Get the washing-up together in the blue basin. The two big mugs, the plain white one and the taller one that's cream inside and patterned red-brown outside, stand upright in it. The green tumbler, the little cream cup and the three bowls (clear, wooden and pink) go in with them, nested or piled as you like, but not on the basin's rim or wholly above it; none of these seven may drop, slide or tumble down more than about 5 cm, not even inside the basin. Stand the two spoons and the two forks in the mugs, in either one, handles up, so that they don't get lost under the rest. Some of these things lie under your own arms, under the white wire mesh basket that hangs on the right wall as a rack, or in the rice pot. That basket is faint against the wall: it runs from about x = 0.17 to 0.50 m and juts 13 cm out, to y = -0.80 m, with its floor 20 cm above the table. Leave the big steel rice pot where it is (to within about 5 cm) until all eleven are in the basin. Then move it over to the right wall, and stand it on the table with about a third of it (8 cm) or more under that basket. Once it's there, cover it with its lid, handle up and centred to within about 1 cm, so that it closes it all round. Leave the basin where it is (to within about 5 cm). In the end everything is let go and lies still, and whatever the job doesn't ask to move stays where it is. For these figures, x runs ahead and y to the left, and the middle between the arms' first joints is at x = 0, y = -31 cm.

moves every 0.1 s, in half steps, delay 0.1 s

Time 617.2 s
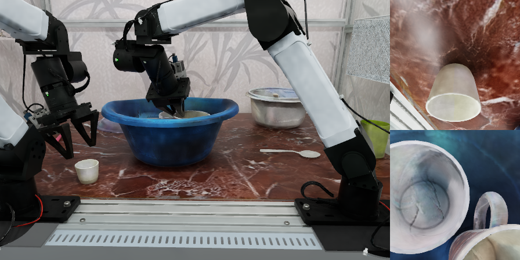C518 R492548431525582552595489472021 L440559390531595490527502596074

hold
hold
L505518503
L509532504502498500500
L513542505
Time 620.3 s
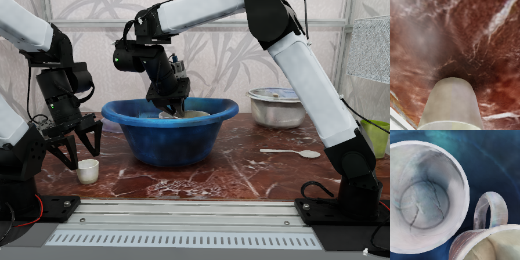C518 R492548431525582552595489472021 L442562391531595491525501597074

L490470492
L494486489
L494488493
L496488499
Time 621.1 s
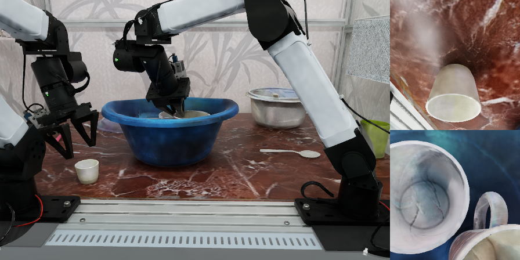C518 R492548431525582552595489472021 L440559390531595490527502596074

hold
hold
hold
hold
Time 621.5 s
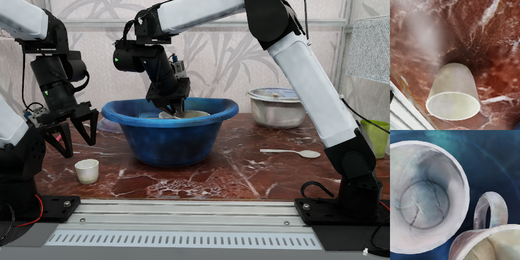C518 R492548431525582552595489472021 L440559390531595490527502596074

L507518503502498500500
L511532504
L513542503504498499500
L513540502
L511536502
L509532502
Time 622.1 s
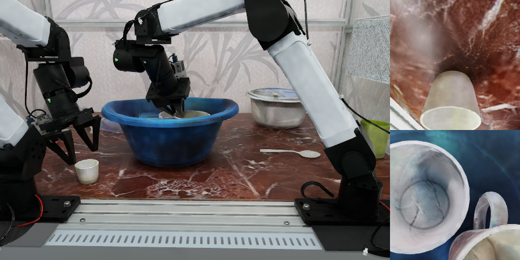C518 R492548431525582552595489472021 L442563390531595491527500596074

L508532498
L507530496498498500500
L509530494
L509530492
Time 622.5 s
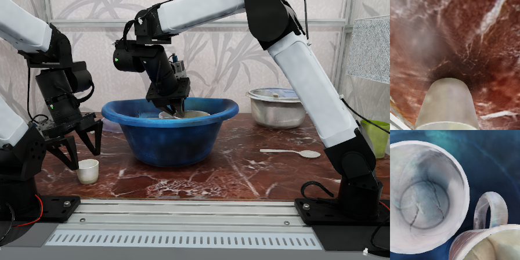C518 R492548431525582552595489472021 L443566390531595492528499596074

L507528493
L503520495
L501516496
L501514494
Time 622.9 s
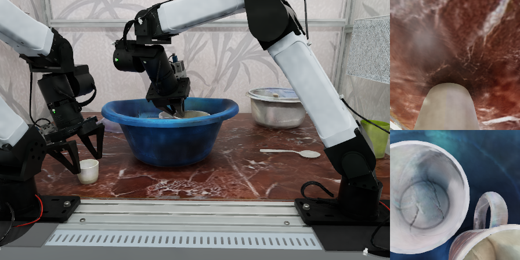C518 R492548431525582552595489472021 L443568390531595492528499596074

L501514494494498501500
L501514494494498501500
L501512494
L501506496
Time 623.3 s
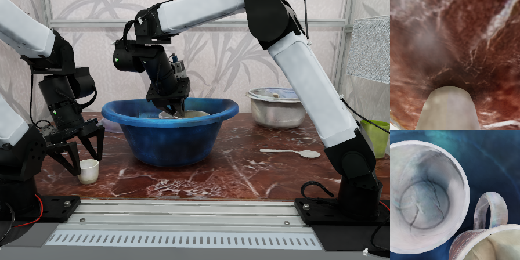C518 R492548431525582552595489472021 L443569390531595491527501596074

hold
hold
hold
L493478497
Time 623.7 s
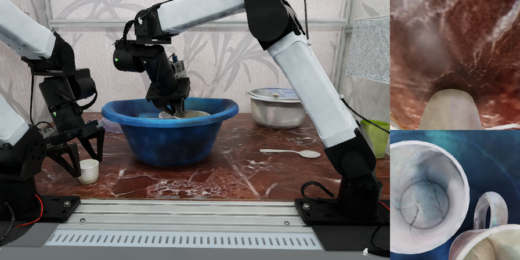C518 R492548431525582552595489472021 L443569389531595491526501596074

L485454495496502501500
L482436500498502500500
L482424510502502500500
L486448501
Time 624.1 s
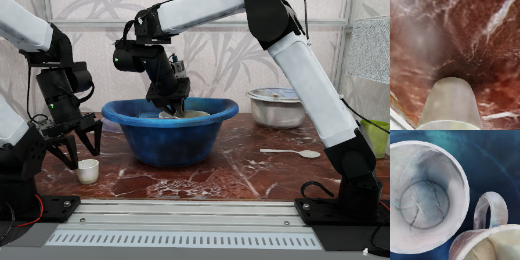C518 R492548431525582552595489472021 L442562391531595492525500597074

L490470492
L493486487
L494490493
L496490499
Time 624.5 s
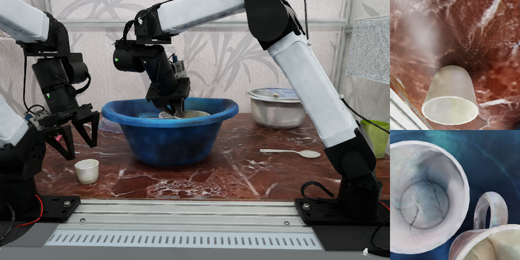C518 R492548431525582552595489472021 L441560390531595490526502597074

L496490503
L499492504
L498496502
hold
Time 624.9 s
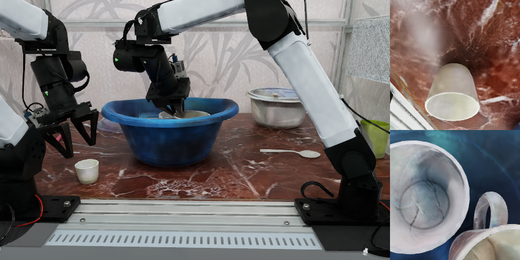C518 R492548431525582552595489472021 L440559390531595490527501596074

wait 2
L507518503
L511532504502498500500
L513542505
L513542502502494500500
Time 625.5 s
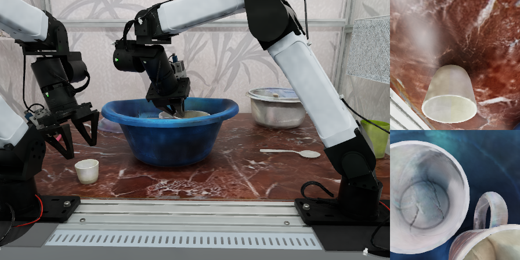C518 R492548431525582552595489472021 L441561390531595491528500596074

L511536502500494500500
L510532500
L508530498
L507532496
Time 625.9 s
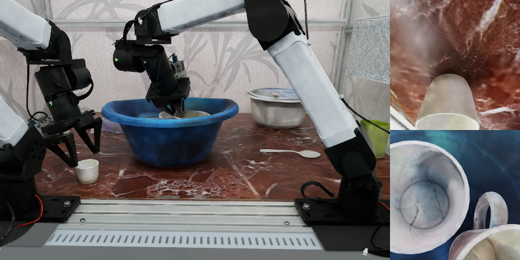C518 R492548431525582552595489472021 L442565390531595492527499596074

L507530494496498501500
L507530493
L507526494
L505522495
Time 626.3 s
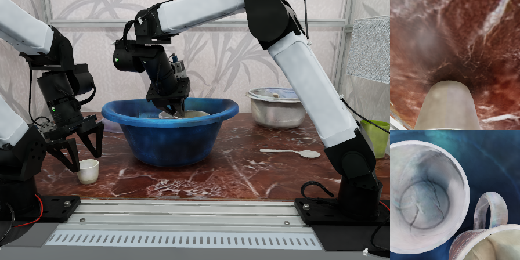C518 R492548431525582552595489472021 L443567390531595491527500596074

L503518495
L501516496
L501514494
L500514492
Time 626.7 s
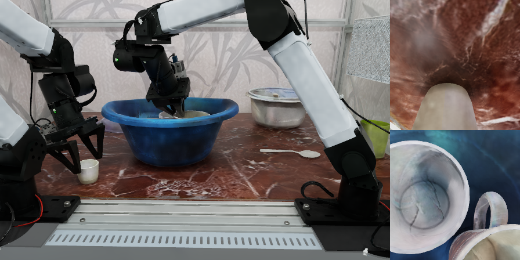C518 R492548431525582552595489472021 L443568390531595492527499596074

L500514492
L501512494
L502506498
hold
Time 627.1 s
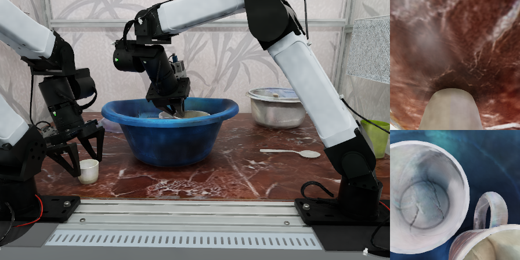C518 R492548431525582552595489472021 L443569389531595491526501597074

hold
hold
hold
L491478496498502500500
L484454493496504501500
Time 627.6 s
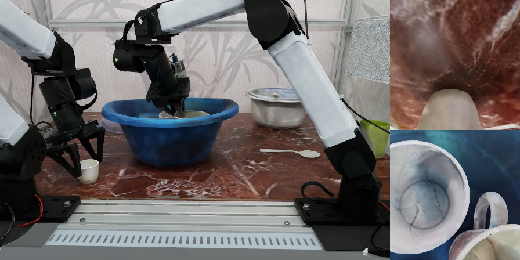C518 R492548431525582552595489472021 L443569389531595490526501597074

L482436500500504500500
L482424510
L486446503
L491470494
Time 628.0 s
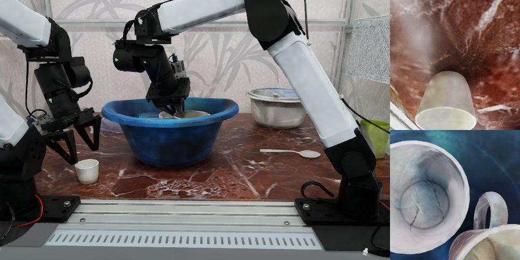C518 R492548431525582552595489472021 L441560392531595492525500597074

L494486489
L494488493
L496490499
L496490501
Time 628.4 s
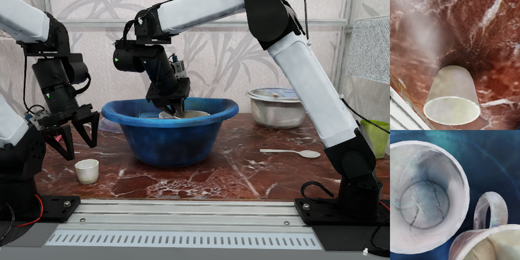C518 R492548431525582552595489472021 L441560390531595489526502596074

L498490502
L499492504
L500494502
hold
